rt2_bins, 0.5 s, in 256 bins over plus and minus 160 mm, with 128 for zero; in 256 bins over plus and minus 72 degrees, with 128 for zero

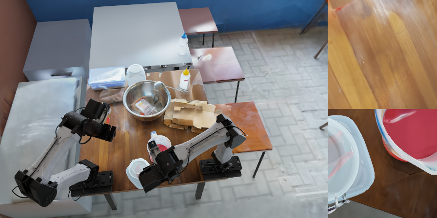R -35 -10 180, 42 13 -90, 33 -95 2, 93. L 150 215 197, 33 -19 -93, -42 -91 4, 87. Camera -376 18 1111, 56 -7 -83, -12 -99 0

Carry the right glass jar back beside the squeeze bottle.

0 123 172 97 131 116 128 3 140 137 129 128 126 134 0
